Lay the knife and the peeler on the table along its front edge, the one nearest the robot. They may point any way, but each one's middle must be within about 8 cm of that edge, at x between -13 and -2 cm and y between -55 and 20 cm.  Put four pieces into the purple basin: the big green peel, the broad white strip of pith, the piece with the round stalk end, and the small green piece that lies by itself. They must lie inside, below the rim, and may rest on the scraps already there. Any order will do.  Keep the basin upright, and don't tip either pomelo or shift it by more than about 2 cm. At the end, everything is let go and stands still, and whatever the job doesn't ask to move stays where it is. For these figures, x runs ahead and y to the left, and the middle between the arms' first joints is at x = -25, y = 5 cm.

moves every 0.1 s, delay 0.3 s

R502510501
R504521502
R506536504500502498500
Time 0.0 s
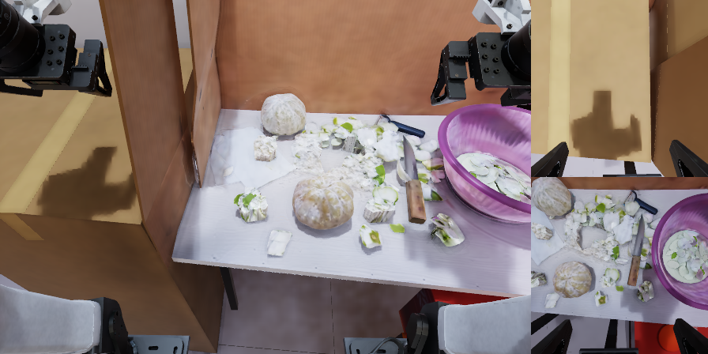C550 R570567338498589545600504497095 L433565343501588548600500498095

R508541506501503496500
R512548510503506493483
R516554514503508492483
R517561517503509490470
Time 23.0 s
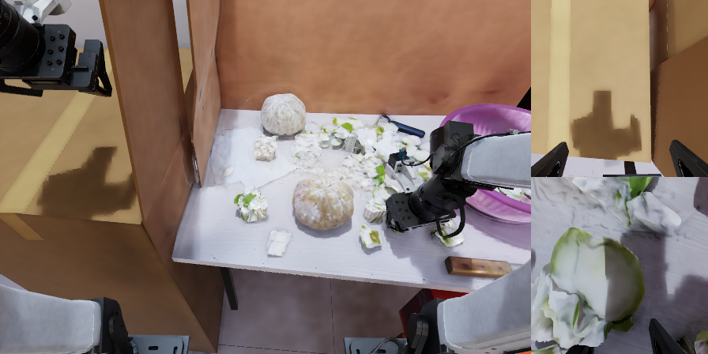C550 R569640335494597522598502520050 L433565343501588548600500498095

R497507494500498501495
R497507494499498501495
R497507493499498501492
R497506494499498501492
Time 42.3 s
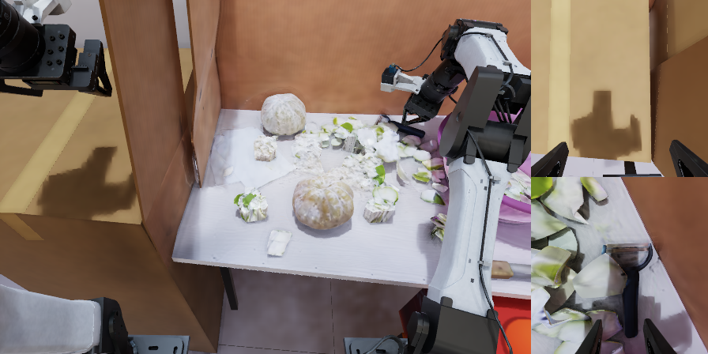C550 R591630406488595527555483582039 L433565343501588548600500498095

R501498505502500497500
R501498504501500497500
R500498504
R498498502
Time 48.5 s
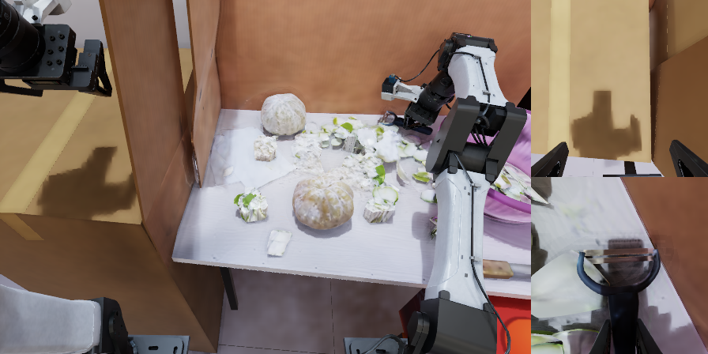C550 R596638410490596527555482581023 L433565343501588548600500498095

R497489504
R497489504
R497489504
R497490504
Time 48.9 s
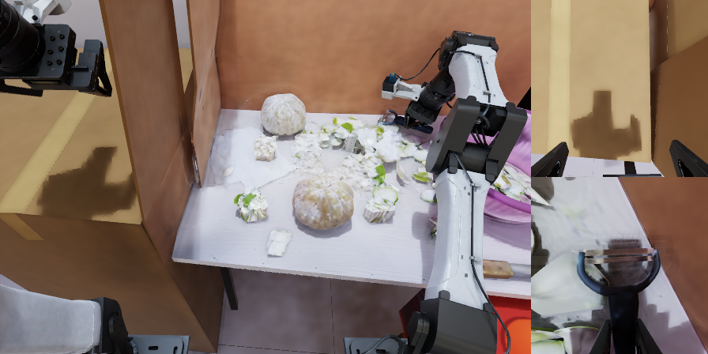C550 R596637410490596527555482581023 L433565343501588548600500498095

R498493503
R499497502
hold
R501503500
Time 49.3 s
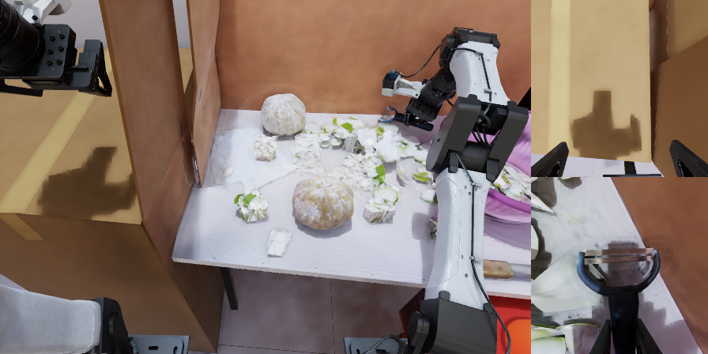C550 R595635411490595529555481581023 L433565343501588548600500498095

R501503500
R501503500
R501503500
R501502500
R501502500
R501503500
R501502500
R500493496500500500490
R498482493
R497466487
R495451482
R493437474
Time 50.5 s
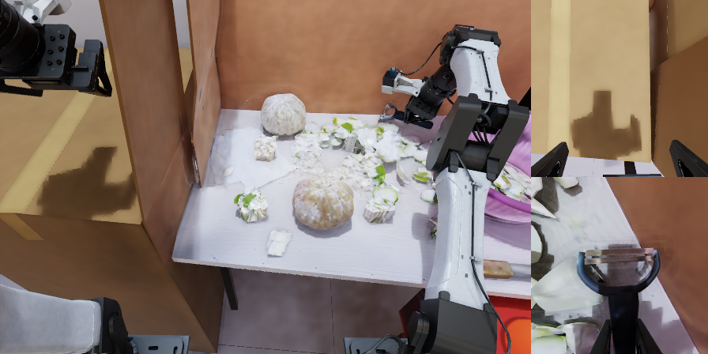C550 R595634411490595530555480581023 L433565343501588548600500498095

R491432467
R488436457
R486443449497500502490
R484450443497500501490
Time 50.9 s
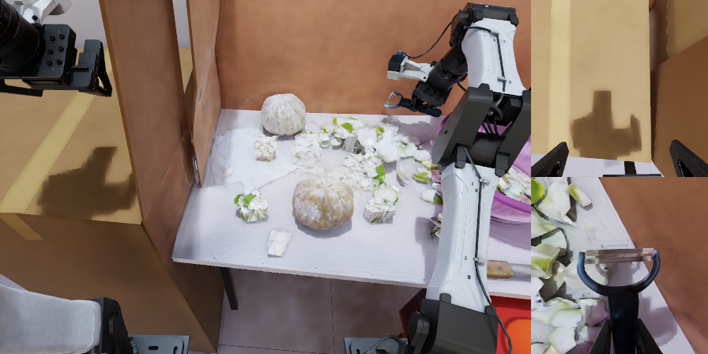C550 R593618407490594532555478581023 L433565343501588548600500498095

R486450448
R485463443
R484473439
R483485435499498500490
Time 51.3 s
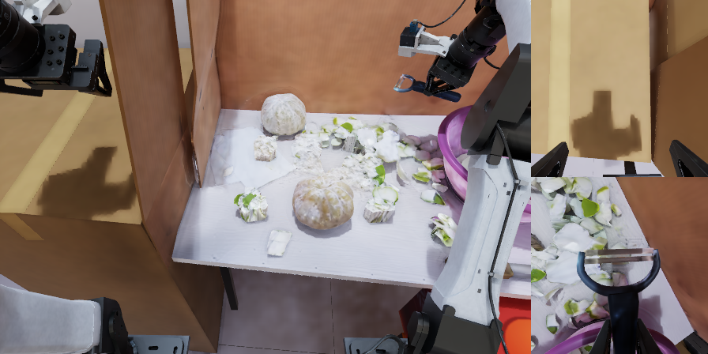C550 R588597391489595530555480581023 L433565343501588548600500498095

R482492434500495500490
R481505433500492500490
R481513434500490500490
R481525437500488500490
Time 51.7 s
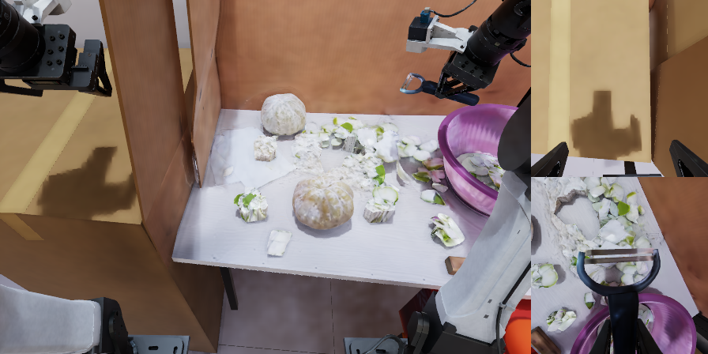C550 R580586369489595531554480581023 L433565343501588548600500498095

R481532440500486499490
R482542445500485499490
R483548449500485499490
R485556456500485500490
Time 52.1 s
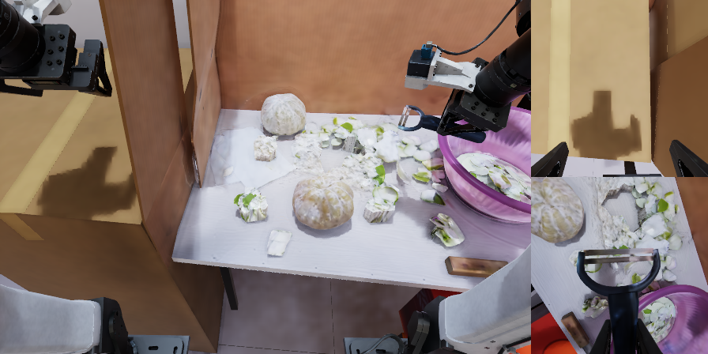C550 R573589346486595530547480586023 L433565343501588548600500498095

R485561461500486500490
R487567470500487500490
R489570476501487499490
R493567487502490499490
